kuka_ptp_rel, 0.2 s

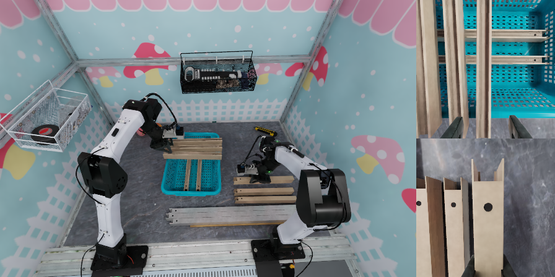R joints 0 92 61 -58 -20 -90, 271 -248 71, -1 34 -94, 100 -1 -1, 19. L joints -16 121 125 -89 24 76, 387 126 191, -3 -42 -91, -100 4 1, 44. Camera -90 -22 795, 65 -3 -76, -4 -100 1

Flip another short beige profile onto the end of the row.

R: PTP_REL {A1 0.35, A2 1.28, A3 -2.22, A4 4.34, A5 0.84, A6 0.79}
R: GRIP(0.0)
L: PTP_REL {A1 -2.24, A2 -0.19, A3 -2.87, A4 4.55, A5 -0.27, A6 -2.29}
L: GRIP(43.5)
